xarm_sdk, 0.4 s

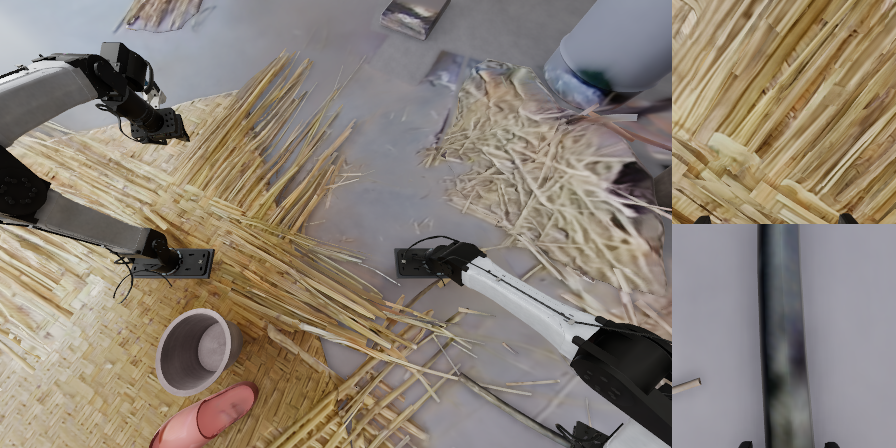R -444 -693 31, -27 -50 -83, -88 48 -1, 33. L 328 363 222, 24 6 -97, 20 -98 -1, 59. Camera -128 -91 746, 36 0 -93, 0 -100 0
right.set_servo_cartesian([-444.3, -692.7, 30.7, -179.6, -34.4, -119.0])
right.set_gripper_position(295)
left.set_servo_cartesian([327.5, 362.9, 221.6, -179.5, -14.1, 11.6])
left.set_gripper_position(533)

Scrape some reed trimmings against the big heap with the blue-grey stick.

right.set_servo_cartesian([-442.3, -691.7, 24.9, -179.6, -34.1, -119.0])
right.set_gripper_position(0)
left.set_servo_cartesian([327.3, 362.6, 221.8, -179.6, -14.1, 11.6])
left.set_gripper_position(537)
